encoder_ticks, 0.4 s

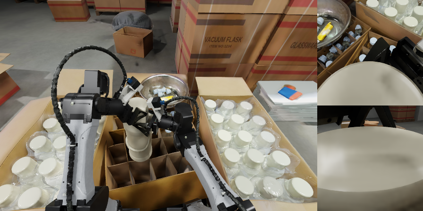R joints 15 70 60 8 -57 0, 300 57 692, 31 95 -2, 95 -31 -3, 93. L joints -1 87 124 -85 39 35, 303 62 738, 51 -63 -58, -78 -63 0, 85. Camera -80 -5 1142, 70 -3 -71, -2 -100 2
2221,2846,2731,2142,1402,2051,93,2038,3042,3457,1080,2487,2448,85

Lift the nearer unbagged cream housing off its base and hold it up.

2239,2855,2748,2150,1421,2053,93,2037,3046,3460,1079,2495,2446,44
